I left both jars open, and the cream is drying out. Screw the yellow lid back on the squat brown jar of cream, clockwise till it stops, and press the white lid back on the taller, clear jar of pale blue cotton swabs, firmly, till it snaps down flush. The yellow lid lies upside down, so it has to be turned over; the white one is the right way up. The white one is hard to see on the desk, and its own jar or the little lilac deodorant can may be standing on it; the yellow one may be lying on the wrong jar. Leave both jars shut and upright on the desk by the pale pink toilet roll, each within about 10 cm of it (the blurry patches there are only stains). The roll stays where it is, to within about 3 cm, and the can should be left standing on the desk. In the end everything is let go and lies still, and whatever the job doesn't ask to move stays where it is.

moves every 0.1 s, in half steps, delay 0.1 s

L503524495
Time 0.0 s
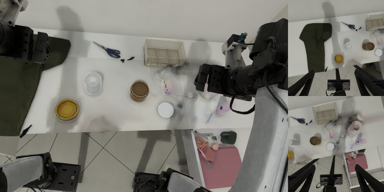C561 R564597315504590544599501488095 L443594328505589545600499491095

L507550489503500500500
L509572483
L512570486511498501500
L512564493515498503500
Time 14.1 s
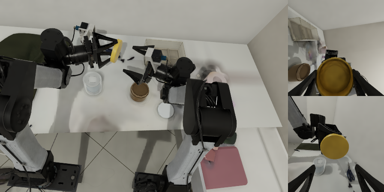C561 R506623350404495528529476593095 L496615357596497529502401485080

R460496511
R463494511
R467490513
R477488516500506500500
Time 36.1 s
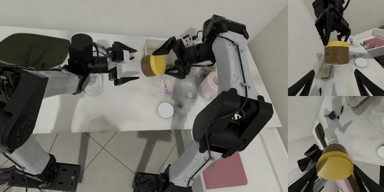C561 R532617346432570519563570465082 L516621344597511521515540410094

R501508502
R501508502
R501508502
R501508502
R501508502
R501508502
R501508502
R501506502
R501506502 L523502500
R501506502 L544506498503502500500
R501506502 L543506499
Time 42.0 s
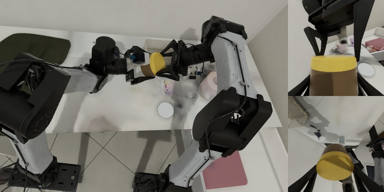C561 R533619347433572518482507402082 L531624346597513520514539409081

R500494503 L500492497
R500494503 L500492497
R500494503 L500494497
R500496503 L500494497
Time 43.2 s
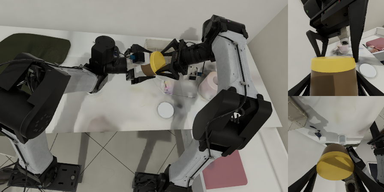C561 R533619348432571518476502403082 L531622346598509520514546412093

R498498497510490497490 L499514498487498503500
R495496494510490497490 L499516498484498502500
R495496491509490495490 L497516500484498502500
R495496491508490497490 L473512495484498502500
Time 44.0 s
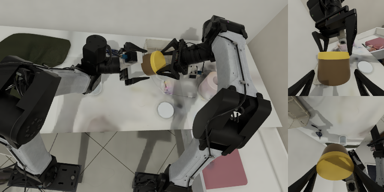C561 R533619348432571519488515402082 L521620345597511524517541411093

R499496493568430480490 L433496479479482506500
R499496493581416477490 L433498479471474508500
R501494494593404473490 L426496480463464511500
R499492496602398471490 L420496486460458511500
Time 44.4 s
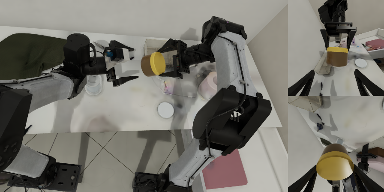C561 R533619348432571518526547415082 L511615341594514532526536410093

R499492496603394470490 L419506490456454512500
R499492496606392470490 L415520493450452514500
R500490497608392469490 L414528491447452514500
R500490497608392469490 L413526490447452514500
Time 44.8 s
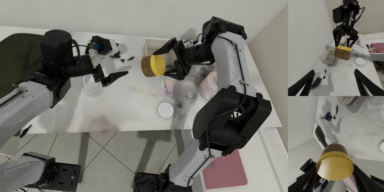C561 R532619347431570518564570469082 L499609338584523549543525413093

R500492497608390469490 L413520490449452512500
R500492497608390469490 L414508491451452513500
R500492497608390469490 L413502490453452511500
R500492497608390469490 L413502487453452511500
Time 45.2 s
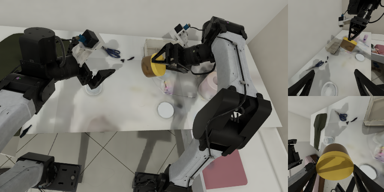C561 R532618346431570517570559540082 L487606337570537561561512422093

R500492497608390469490 L411504484453452511500
R500492497608390469490 L411504481453452511500
R521506507579416468490 L411504478454452513500
R541520516551444465490 L412502475454454513500
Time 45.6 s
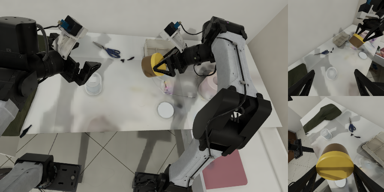C561 R532619345431571517540518590082 L475602336554551567577503436093

R561534526528464461490 L415504476456456512500
R580548534515476458490 L417504476457458511500
R573556529503484462490 L436514479463466508500
R579562522498486461490 L438516480463466508500
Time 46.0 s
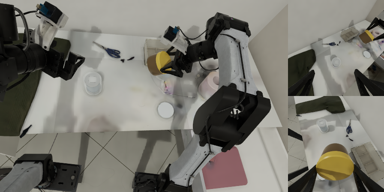C561 R541622350441579518527498596082 L463598333537564567588498453093

R580560518496486460490 L436510479463466508500
R575550518496488462490 L439504484469468506500
R581554515495488461490 L438500483471466508500
R587556513492486458490 L437502478468466508500
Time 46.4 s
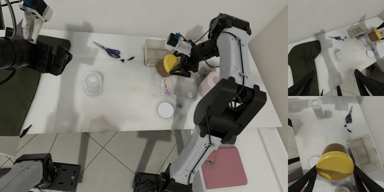C561 R550628353453587516519492598082 L455597331525573564594496467094

R579552509492486463490 L442502482471470508500
R586556506489486460490 L437500481468468508500
R592556504486484460490 L434504478466466509500
R584550503486486463490 L441502480469468506500
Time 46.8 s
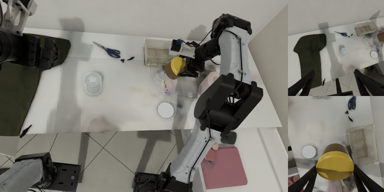C561 R559634355465593513511490599082 L448595330515579559598496480094

R590552501485484461490 L443504479471470508500
R593554493483484460490 L446504476469470506500
R582546491484486464490 L452504481474474505500
R585546489482486464490 L468510485480482503500
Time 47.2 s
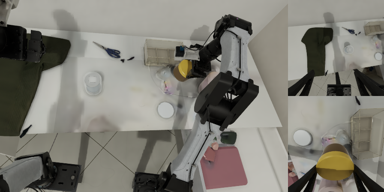C561 R572640357480598508500491600082 L439592329504586551600498496094

R587544490480484462490 L482516486484490502500
R578554489481486466490 L488514491488494501500
R569566484481490469490 L489510496491496502500
R552572482484494477490 L489508499494496502500
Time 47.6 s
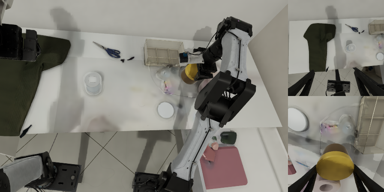C561 R581645358491600504492495600082 L438593327502588547600498499094

R539576488486498483490 L488508501494496502500
R528560493492500486490 L491508502496496501500
R522540498496500485490 L494504502
R519532498497502487490
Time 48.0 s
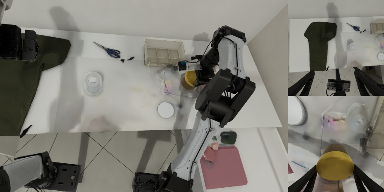C561 R582654356493600500489499599082 L437594327501589545600499500094

R516526495496502488490
R516518495497502487490
R516514495497502487490
R515514493496504488490
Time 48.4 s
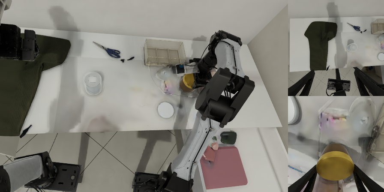C561 R582658356494600500489499599082 L437594327501589545600499501094

R517514492496504488490
R517514492496504488490
R517514492496504488490
R517514492494504489514
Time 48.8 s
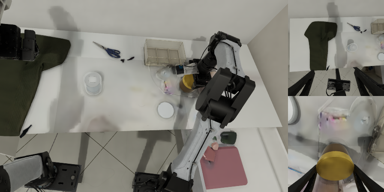C561 R582658356494600501489499599082 L437594327501589545600499501094

R517514492493504488513
R515514493493504488512
R515514490491504489500
R511514489491502492500
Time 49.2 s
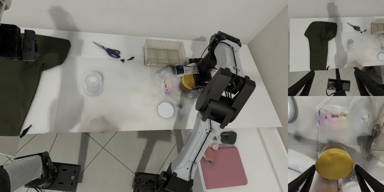C561 R584658356497600501489498599093 L437594327501589545600499501094

R507512489492502493500
R501496489493502498500
R497480487
R493468488
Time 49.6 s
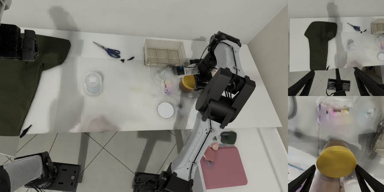C561 R585659355500600499490501600093 L437594327501589545600499501094

R494470492
R495466494
R493464495
R493460495
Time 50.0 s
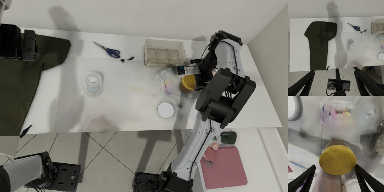C561 R585657354499600498491502600093 L437594327501589545600499501094

R493460495
R495462497
R496460498
R494460499
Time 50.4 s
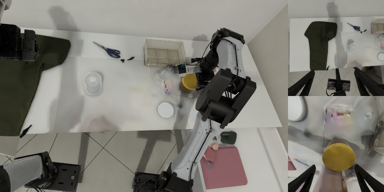C561 R585653354499600497491503600093 L437594327501589545600499501094

R494468499
R496474498
R496476501
R497478502
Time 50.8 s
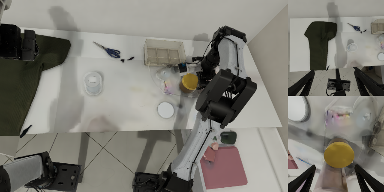C561 R584652353499600496491504599093 L437594327501589545600499501094

R497478502
R497480502
R497482502
R497484502
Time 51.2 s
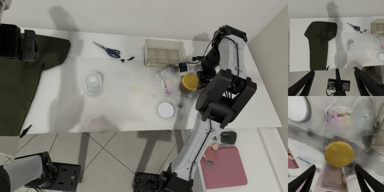C561 R584651353499600497491503600093 L437594327501589545600499501094

R497488502
R497490502
R497492502
R497494502
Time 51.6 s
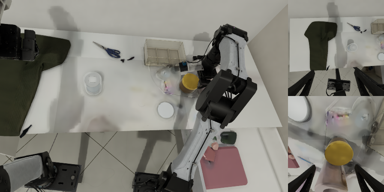C561 R584650353499600497491503600093 L437594327501589545600499501094

R497496502
hold
hold
hold
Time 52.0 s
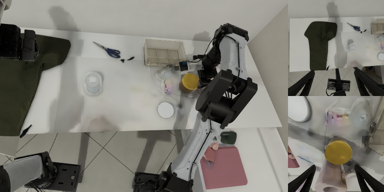C561 R584649354499600498490502600093 L437594327501589545600499501094

hold
R475500497501506502500
R451498496502512503500
R425496492502518506500
R412496495503522508500
R416500497505526509500
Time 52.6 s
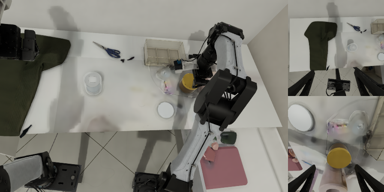C561 R574647352497600499495501600093 L437594327501589545600499501094

R417504494505530509500
R418506496505532509500
R416504497505532509500
R413504500505532509500
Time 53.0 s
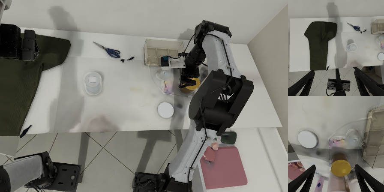C561 R561646351494600500504500600093 L437594327501589545600499501094

R415504498503534510500
R415504498503534510500
R416504497503534510500
R414504497503534510500
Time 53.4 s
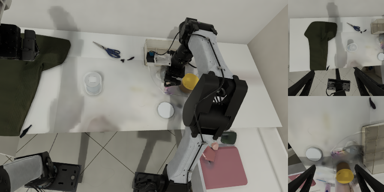C561 R545644349490599503518498598093 L437594327501589545600499501094

R414504497503534510500
R414504497504534512500
R414506497504534512500
R415504498504534512500
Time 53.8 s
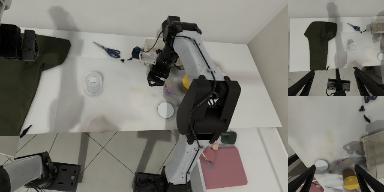C561 R530643347487599506530498595093 L437594327501589545600499501094

R413504502504534512500
R413504502504534512500
R414504501503534510500
R414504501503534510500
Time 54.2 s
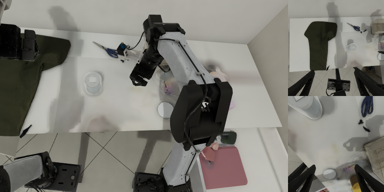C561 R517642346484598509540498592093 L437594327501589545600499501094

R413502502506534511500
R415502506506534511500
R415500506506534511500
R417500507506536511500
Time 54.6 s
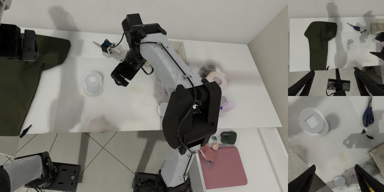C561 R500641343480597512552500586093 L437594327501589545600499501094

R417500511507536509500
R421498516509534508500
R429498523511532507500
R441504526509530505500
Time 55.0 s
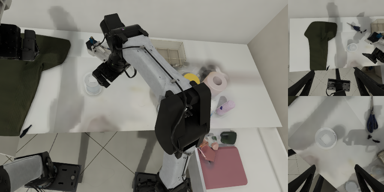C561 R486639341477596516561501579093 L437594327501589545600499501094

R453514527507526502500
R463522527504522502500
R468526528503520500500
R474528525504516499500
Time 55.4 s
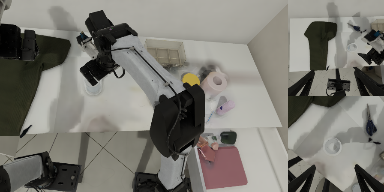C561 R479637340476595519568502573093 L437594327501589545600499501094

R475526527504514499500
R477524526504512499500
R477524529504512499500
R478526527504512499500
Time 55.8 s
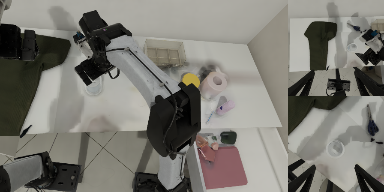C561 R476636340476595520570503571093 L437594327501589545600499501094

R480528526503510498500
R487528525505508496500
R491528527505506496500
R495528527505506496500
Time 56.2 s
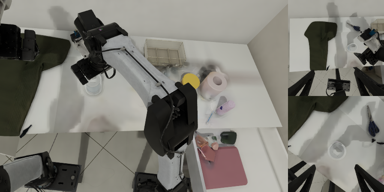C561 R474636340476595521572503569093 L437594327501589545600499501094

R497528525505506496500
R494528525505504496500
R494528525505504496500
R496526521
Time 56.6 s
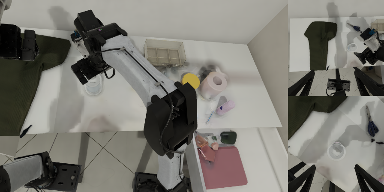C561 R474637341476595522573502568093 L437594327501589545600499501094

R497516515
R499504508
hold
hold
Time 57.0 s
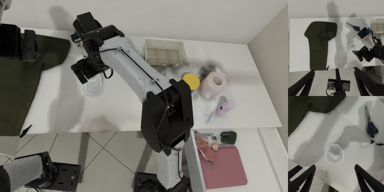C561 R474640344478594524574500568093 L437594327501589545600499501094

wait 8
R494522502
R486544508
R484562512
R481574515
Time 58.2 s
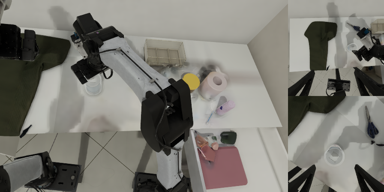C561 R473643344478595524574500568093 L437594327501589545600499501094

R485568510
R487552510
R491542507
R492540506
